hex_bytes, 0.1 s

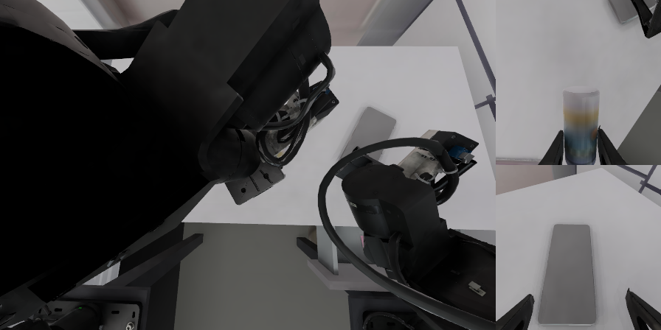R 249 331 74, 44 55 71, 86 -2 -51, 90. L 14 272 72, 34 92 20, 51 0 -86, 32. Camera 553, -1 98 21, 100 1 0

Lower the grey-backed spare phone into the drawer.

78E7C984E80080080003B800800800800800800FFF
